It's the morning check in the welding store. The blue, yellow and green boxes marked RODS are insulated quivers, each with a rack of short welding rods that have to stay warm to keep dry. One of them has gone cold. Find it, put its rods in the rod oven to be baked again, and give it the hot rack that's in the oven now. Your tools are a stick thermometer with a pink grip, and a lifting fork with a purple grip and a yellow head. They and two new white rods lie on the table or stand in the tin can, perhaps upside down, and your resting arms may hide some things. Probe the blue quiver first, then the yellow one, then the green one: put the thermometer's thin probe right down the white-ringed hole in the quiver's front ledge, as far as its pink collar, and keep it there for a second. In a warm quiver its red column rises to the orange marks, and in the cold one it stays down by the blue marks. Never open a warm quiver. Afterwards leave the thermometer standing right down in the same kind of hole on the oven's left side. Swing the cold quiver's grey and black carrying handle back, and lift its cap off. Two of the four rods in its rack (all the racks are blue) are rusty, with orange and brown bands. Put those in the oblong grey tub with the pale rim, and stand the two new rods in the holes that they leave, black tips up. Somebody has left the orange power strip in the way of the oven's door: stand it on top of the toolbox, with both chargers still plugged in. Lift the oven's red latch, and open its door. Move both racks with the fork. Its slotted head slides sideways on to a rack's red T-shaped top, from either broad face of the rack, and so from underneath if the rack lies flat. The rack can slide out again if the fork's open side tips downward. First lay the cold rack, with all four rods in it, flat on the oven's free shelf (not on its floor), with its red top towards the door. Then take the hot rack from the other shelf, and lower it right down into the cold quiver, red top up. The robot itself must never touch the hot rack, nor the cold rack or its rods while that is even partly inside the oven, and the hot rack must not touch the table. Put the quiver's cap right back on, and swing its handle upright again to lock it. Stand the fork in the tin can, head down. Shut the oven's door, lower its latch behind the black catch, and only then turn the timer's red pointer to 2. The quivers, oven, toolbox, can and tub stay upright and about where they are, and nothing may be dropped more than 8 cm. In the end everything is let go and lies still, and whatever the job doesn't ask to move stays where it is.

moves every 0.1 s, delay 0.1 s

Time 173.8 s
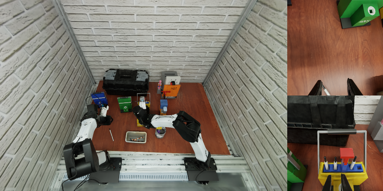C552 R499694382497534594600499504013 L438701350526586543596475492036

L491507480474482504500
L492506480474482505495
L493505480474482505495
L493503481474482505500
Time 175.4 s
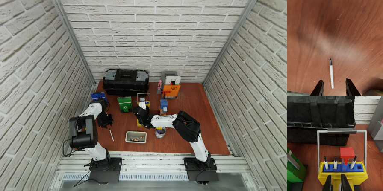C552 R499694382497535594600498504013 L436710341511599489591495542032

L497500490495498502500
L497500490495498502500
L497500490495499502500
L497500490495499502500
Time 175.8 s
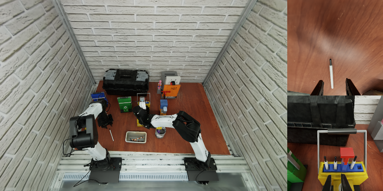C552 R499694382497535594600498504013 L436710341510599489590495543032

L497500490495499502500
L498500492496499501500
L499500494497499501500
L500500497
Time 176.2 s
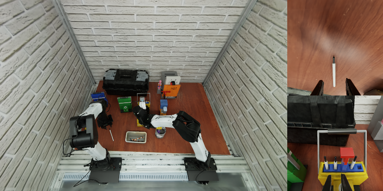C552 R499694382497535594600498504013 L436710339509599485590498544032

hold
hold
hold
hold
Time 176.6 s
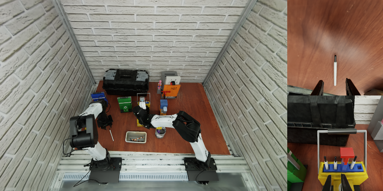C552 R499694382497535594600498504013 L436710338509598484590499544032

L501505500
L502511499
L502515498
L502518500
L502512504
L501507507503501499500
